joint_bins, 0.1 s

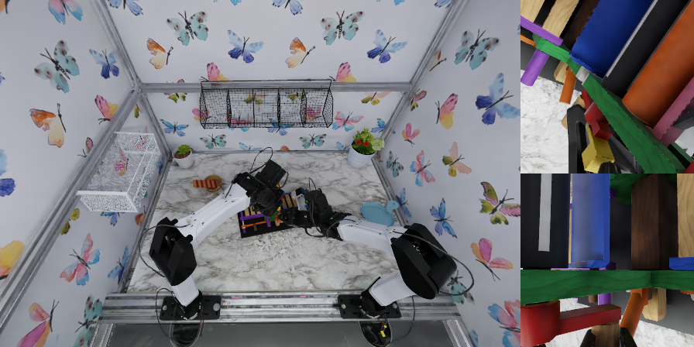R joints 35 89 44 5 -22 46, 293 -21 102, 36 72 -59, 14 -67 -73, 16. L joints -44 99 90 -54 6 -94, 297 4 188, 28 -38 -88, 68 -57 46, 0. Camera -117 68 881, 63 0 -78, -1 -100 0

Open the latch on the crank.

128 128 128 128 128 128 30 128 128 126 130 128 128 0
